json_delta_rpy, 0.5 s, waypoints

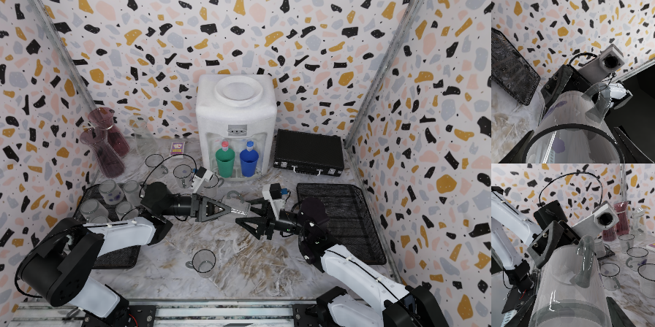R 219 -53 254, 25 97 -1, 93 -24 -28, 65. L 228 -9 250, -7 -99 9, -46 11 88, 78. Camera -127 -31 872, 65 -3 -76, -1 -100 4

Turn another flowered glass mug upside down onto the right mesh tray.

{"right": {"position": {"x": -15.1, "y": -52.6, "z": 1.3}, "rotation": {"roll": 0.4, "pitch": -0.6, "yaw": -0.5}, "grip": 0.49}, "left": {"position": {"x": -2.1, "y": 49.8, "z": -6.6}, "rotation": {"roll": 0.0, "pitch": 0.3, "yaw": 0.1}, "grip": 1.00}}
